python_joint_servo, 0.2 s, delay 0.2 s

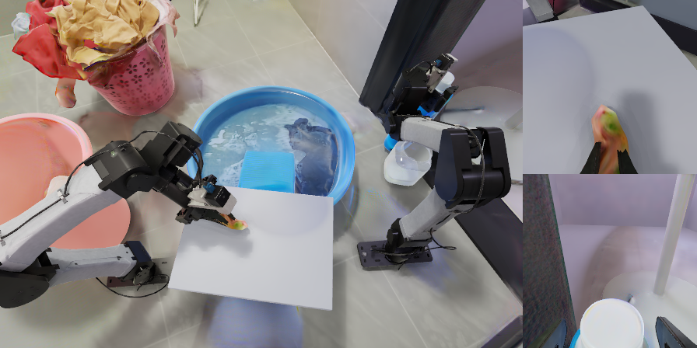R joints -2 94 50 42 62 0, 405 -518 249, 44 -90 -1, -90 -44 2, 74. L joints -54 66 71 -66 48 52, 39 87 273, -41 -70 -59, -87 50 2, 13. Camera -161 19 840, 47 -1 -88, -7 -100 -2
right.servo_j([-0.041, 1.637, 0.876, 0.736, 1.074, 0.002])
right.gripper.move(0.074)
left.servo_j([-0.951, 1.144, 1.233, -1.153, 0.833, 0.908])
left.gripper.move(0.013)

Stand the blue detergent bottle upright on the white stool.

right.servo_j([-0.042, 1.639, 0.877, 0.739, 1.072, 0.005])
right.gripper.move(0.055)
left.servo_j([-0.946, 1.153, 1.273, -1.178, 0.824, 0.895])
left.gripper.move(0.000)
